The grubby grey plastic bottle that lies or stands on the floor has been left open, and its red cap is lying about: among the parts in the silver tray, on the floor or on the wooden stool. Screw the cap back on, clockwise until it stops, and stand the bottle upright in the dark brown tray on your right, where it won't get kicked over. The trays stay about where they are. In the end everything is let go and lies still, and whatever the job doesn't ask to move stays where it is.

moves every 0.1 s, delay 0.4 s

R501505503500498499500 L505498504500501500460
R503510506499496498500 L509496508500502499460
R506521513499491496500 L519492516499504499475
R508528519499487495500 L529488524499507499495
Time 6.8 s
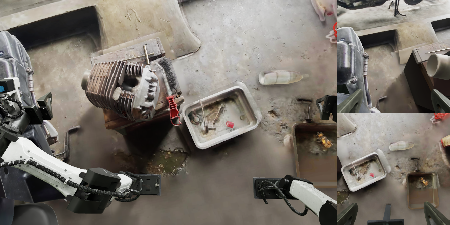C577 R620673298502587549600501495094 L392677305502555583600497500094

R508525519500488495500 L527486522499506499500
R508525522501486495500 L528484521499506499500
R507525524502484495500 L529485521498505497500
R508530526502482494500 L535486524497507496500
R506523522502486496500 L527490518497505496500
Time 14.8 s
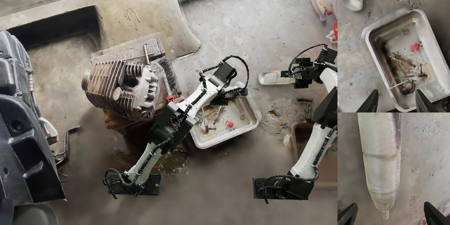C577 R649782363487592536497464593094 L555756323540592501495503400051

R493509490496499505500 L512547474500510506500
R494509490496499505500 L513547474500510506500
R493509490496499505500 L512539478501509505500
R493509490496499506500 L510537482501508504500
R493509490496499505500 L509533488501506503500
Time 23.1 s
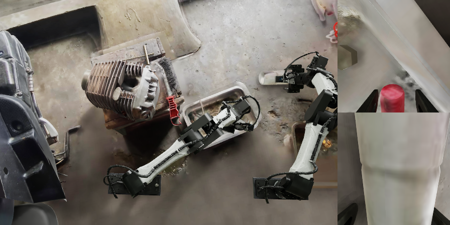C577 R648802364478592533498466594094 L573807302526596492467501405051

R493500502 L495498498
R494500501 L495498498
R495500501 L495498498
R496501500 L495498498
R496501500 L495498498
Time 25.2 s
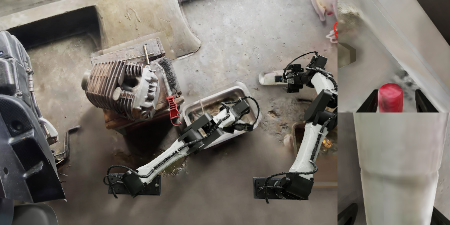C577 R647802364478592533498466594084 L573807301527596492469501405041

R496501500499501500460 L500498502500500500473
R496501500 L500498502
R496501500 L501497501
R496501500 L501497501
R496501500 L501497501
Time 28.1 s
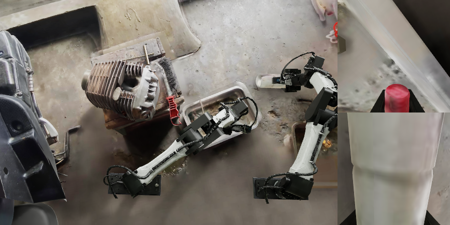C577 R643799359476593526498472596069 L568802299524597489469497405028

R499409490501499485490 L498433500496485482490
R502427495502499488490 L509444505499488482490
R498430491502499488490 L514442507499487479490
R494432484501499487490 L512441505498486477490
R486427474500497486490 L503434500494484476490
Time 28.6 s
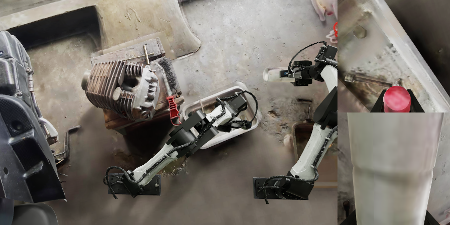C577 R643771359487595528494471596069 L561781298529595490480496402027

R479417476502496485490 L504424504494483473490
R489432486504497488490 L513437510497488476490
R488437482504497488490 L512438509496489475490
R485443474502497488490 L509439505494489475490
R477441464501495486490 L501432501491488473490
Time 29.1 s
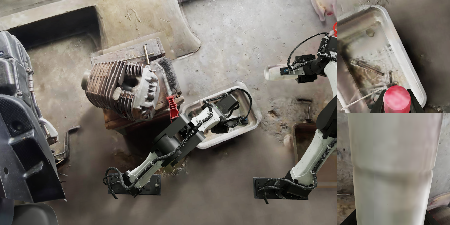C577 R636753355496596527486473595069 L557765295544590492496493400027

R471431464504493485490 L502421504491488471490
R467429463506491485490 L506415507491490469490
R469434460506491486490 L506416505490492468490
R473442455505491486490 L504419503488494469490
R474448452505491486490 L503421501488496469490
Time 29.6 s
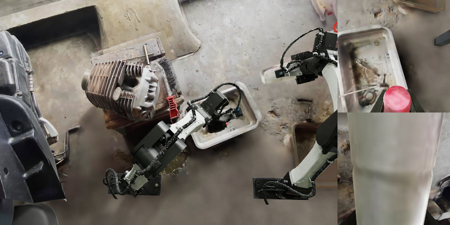C577 R624733347504596528474474593069 L554747294563577494513482402027

R479456454505492487490 L505426502489498472490
R485462459506493488490 L506432501492500474490
R490467463506494489490 L506436501493502476490
R499474473506497490490 L505449501496502480490
R498475472506496491490 L505449502497503481490
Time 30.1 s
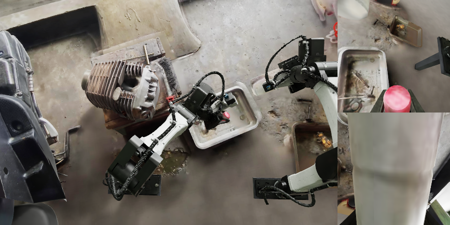C577 R604713333510594534455474586069 L552723296584555495519462409027

R496474470507494491490 L505447502497504480490
R492472464508492491490 L505442502497504479490
R497474471508494492490 L504447502500504482490
R499475470508494492490 L505447501501504482490
R500478468508493491490 L505446501501505482490
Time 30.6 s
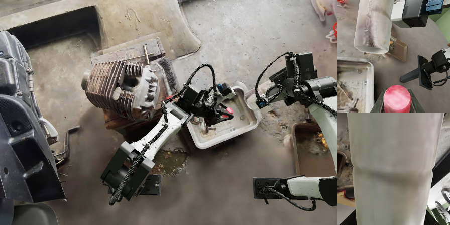C577 R595705320514592538443476579069 L552710296592537492514446417027

R496478463509491491490 L506444502500505480490
R500480472508494493490 L504451502502505483490
R504480472509493493490 L506451503503505483490
R504483469509492493490 L508452503502506484490
R503484467510491492490 L509453504502506484490
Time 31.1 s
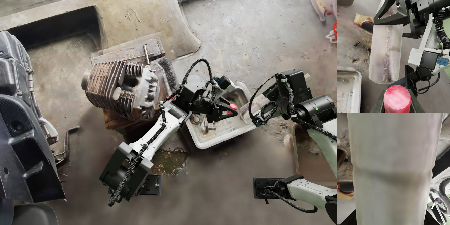C577 R586699306513589545429477567069 L554698296597521488504436424027

R502482464511489493490 L514451506501508483490
R504483463512488493490 L518448507501509482490
R507487465512488493490 L523446507501510481490
R509488468511489494490 L525446505502511481490
R513490483510495495490 L519456499504509484490
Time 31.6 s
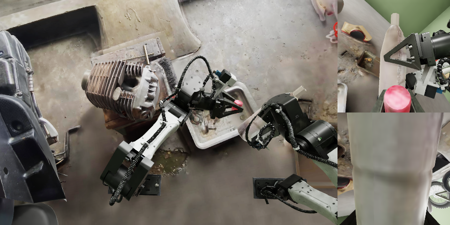C577 R581695292509585551418477553069 L556688297598506484493430429027

R514492488509497496490 L519461496505509486490
R513494491509497496490 L517464496506508487490
R511494491509497497490 L518467499506507488490
R512492492509497498490 L517473498506506490490
R512492495509499498490 L515477498505505491490
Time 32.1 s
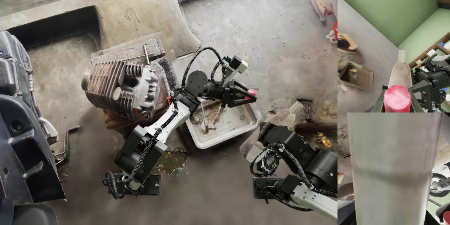C577 R579693279502581558409477535069 L564677301596490476476428435027

R512493497508499498490 L514480498506504492490
R512494498508500499490 L512482498505504493490
R512494499508501499490 L511484498505503493490
R511494499508500499490 L511485499505503493490
R511493499508501499490 L511486499506503493490
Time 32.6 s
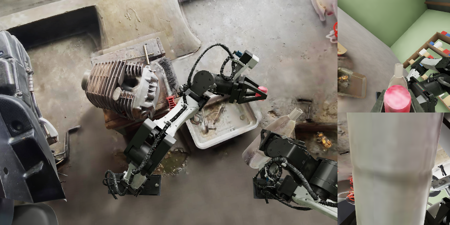C577 R579693275499580560406478526069 L570671302594484470467430437027

R511494501507501500490 L510487499506502494490
R511493502507502500490 L508487498506502494490
R511494503507503500490 L506488497506501494490
R510494504507503500490 L505490498505501495490
R510494504507503500490 L505492498505501495490
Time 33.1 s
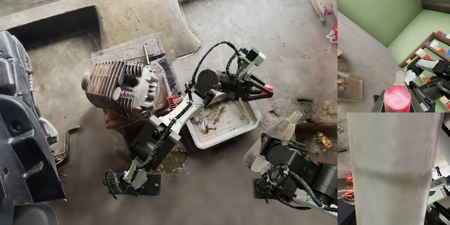C577 R579693272497579562405479522069 L573668302592481467464430438027

R511494505506503500490 L505492498505501495490
R511493505506503500490 L504492498505501495490
R511493505506503500490 L504491498506501495490
R510493504506503500490 L504490498506500495490
R510493504506503500490 L504491498506500495490
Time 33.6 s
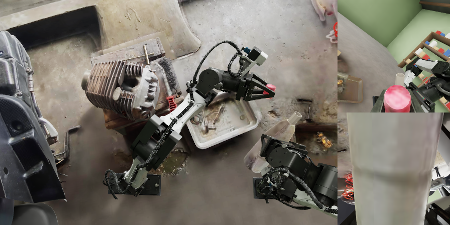C577 R579693272496578562404479521069 L574667302592481466463431438027

R510493504507503500490 L504491498506500495490
R510493505507503501490 L504491498506500495490
R510493505507503501490 L504491498506500495490
R510493505507503501490 L504491498506500495490
R509493505507503501490 L504492499506500495490
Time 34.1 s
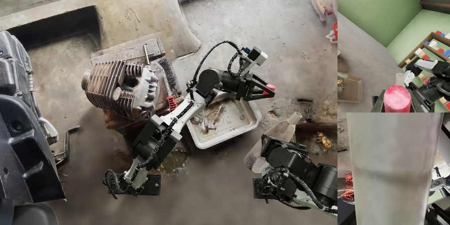C577 R579693272497579562404479521069 L574668302592481466463430439027

R509493506506503501490 L502495500504500496490
R509493506506503500490 L501498501503500497490
R509493505506503500490
R508493505506503501490 L500499501
R509493505506503501490
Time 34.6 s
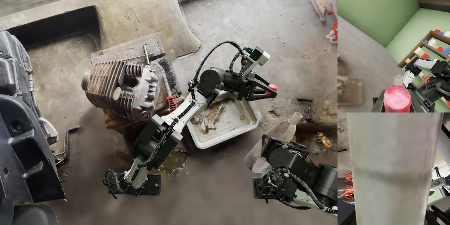C577 R579693271496578562404479521069 L575666301591479464460434436027

R509493506506503501490 L500498501
R509493505506503501490
R508493505506503501490
R508493505506503501490
R508493505506503501490
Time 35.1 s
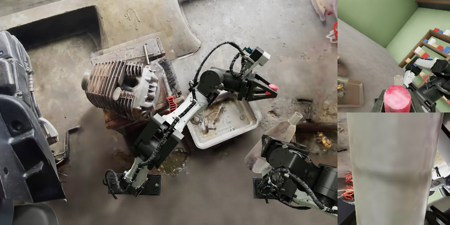C577 R579693271496578562404479521069 L575666301591478464459435435027

R509493505506503501490
R509493505506503501490
R509493505506503501490
R508493505506503501490
R508493505506503501490
R507494505506502500490
R507495505506502500490
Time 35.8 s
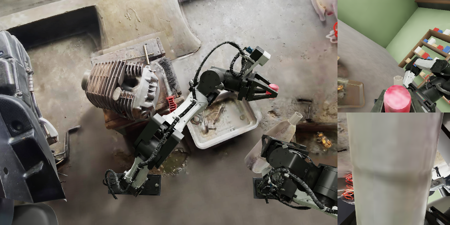C577 R579693271496578562404479521069 L575665301591478464459436435027

R507495505505502500490
R506495505505502500490
R506495505505502500490
R506495505505502500490
R506495505505502500490 L502499499500500501490
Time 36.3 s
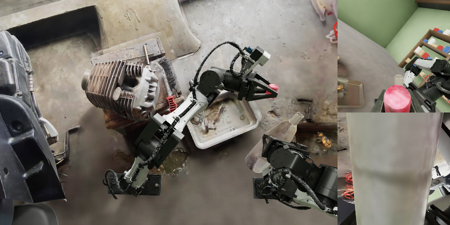C577 R580693271496578563405479521069 L575665301591478464459436435027

R506495505505502500490 L505498498500500502490
R506495505505502500490 L511497494501500504490
R505495504505502500490 L516496491502501507490
R502496504504501501490 L519495488503501509490
R500498503 L518491486504501509490
R498499503 L516489485504501509490
R498498503 L514486483505501509490
R497497503 L513483482506501508490
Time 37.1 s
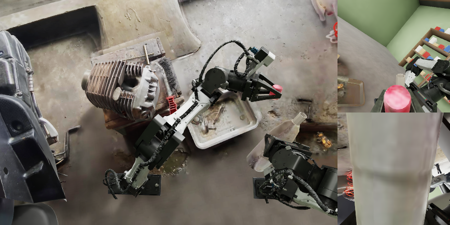C577 R581692272498576565405479522069 L579666300591481463460435435027

R497497503 L512481482506501508490
R497497503 L511483482506500508490
R497497503 L510487483505500508490
R497497503 L509495485504500507490
R497497503 L508500487503500507490
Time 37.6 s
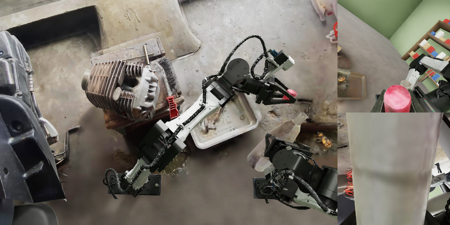C577 R582692272498576565405479522069 L588665296591493460466433434027

R498498503 L506504491502499506490
R498498502 L505506493501499505490
L506508494501500505490
L506507494501500505490
L506506494502500504490
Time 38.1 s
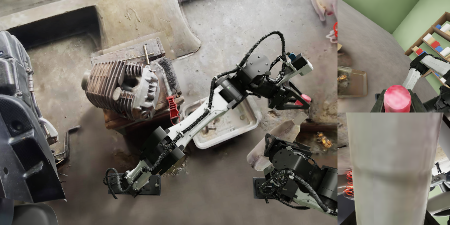C577 R582692272498575566405478522069 L593661291591501458469435431027

L506508494501500504490
L506510495501501504490
L504509497500501503490
L502508498
L500506498
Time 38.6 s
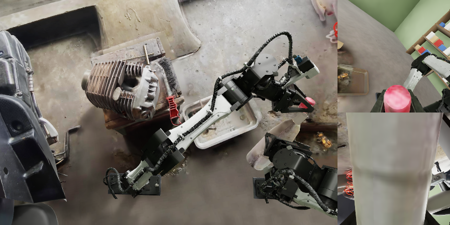C577 R581691273497575566405477522069 L595661289591505459472435430027

L500506498
L500506498
L500506498
L500506498
L500506498
L500505498
L500504498
L500504498
L500503499
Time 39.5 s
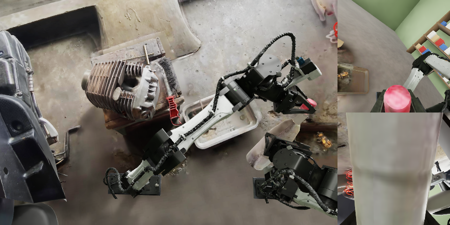C577 R581691273497575566405477522069 L596662289591506459472434430027

L500502499
L500503499
L500502499
L500502499
L500502499
L500502499
L500502499
L500502499
L500502499
L501501498501501501490
L503500496502502502490
L504498495503503502490
L504497494504503502490
L502497496503502501490
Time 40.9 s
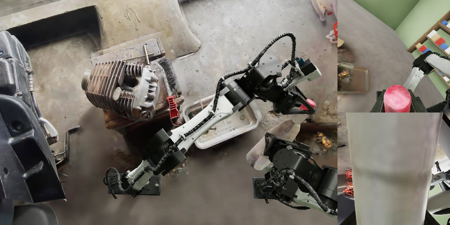C577 R581691273497575566405477522069 L596663288591507459473435429027

L500498498
L499499499
hold
L499498500
L499497500
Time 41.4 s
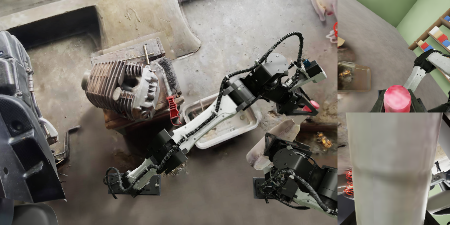C577 R581691273497575566405477522069 L598662287590511457473436428027

L499497500
L499497500
L499497500
L499497500
L499497500
L499497500
L499497500
L499497500
L499497499
L498498498
L497499497
L497501496
L496503495
L494505493
L492508490
L492510489
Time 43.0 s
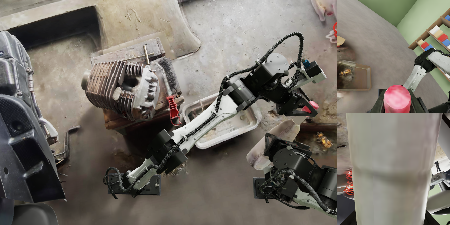C577 R581691273497575566405477522069 L598663287590511457473436428027

R501498502 L493511490
R500499501 L494506492
L495502495
L494501496
L494502495
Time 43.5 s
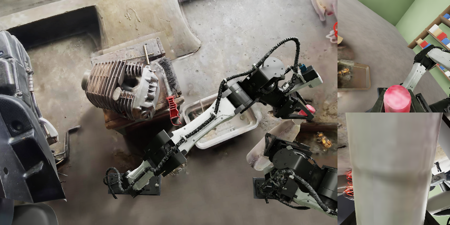C577 R582692273498575566405477522069 L597666285589511455472436428027

L495500496
L496499497
L496499497
L496499497
L496499497
